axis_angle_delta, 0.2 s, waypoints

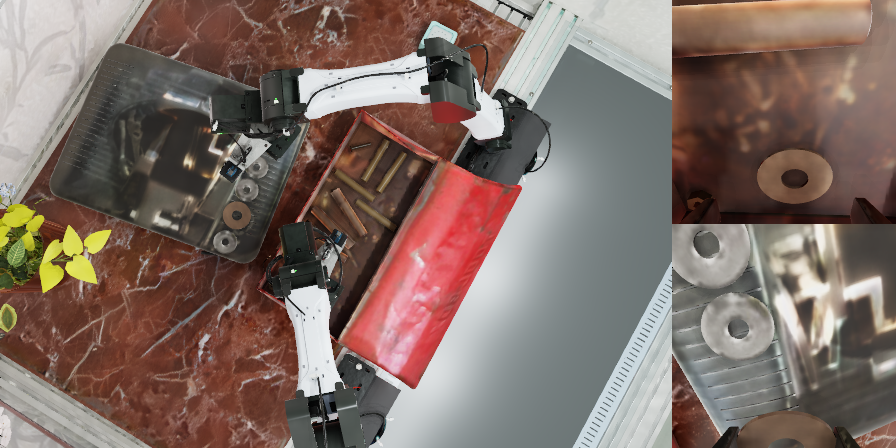R 370 -60 141, 23 7 -97, 97 -10 22, 51. L 159 136 44, 0 3 -100, -100 2 0, 70. Camera 102 123 1292, 6 -10 -99, -86 -51 0

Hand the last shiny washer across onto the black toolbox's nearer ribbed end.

right position: -0.6 -0.5 -2.1; rotation: -0.69 0.71 -0.11 4.1; gripper: 3.9
left position: -0.4 1.1 -0.8; rotation: 0.93 0.04 -0.37 3.6; gripper: 7.0
